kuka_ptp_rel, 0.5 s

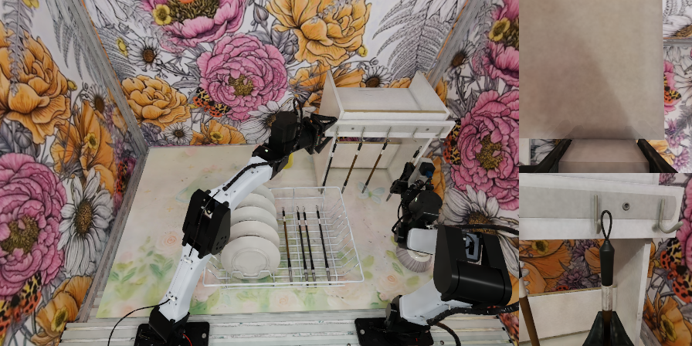R joints -16 89 29 69 -2 1, 414 -416 236, 96 -23 15, -23 -97 0, 7. L joints -38 133 125 8 26 -90, 492 -166 333, 44 -90 -1, 1 -1 100, 59. Camera -137 63 868, 65 -1 -76, -2 -100 -1

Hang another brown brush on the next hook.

R: PTP_REL {A1 0.61, A2 1.47, A3 2.12, A4 -0.67, A5 0.63, A6 -0.09}
R: GRIP(0.0)
L: GRIP(46.8)
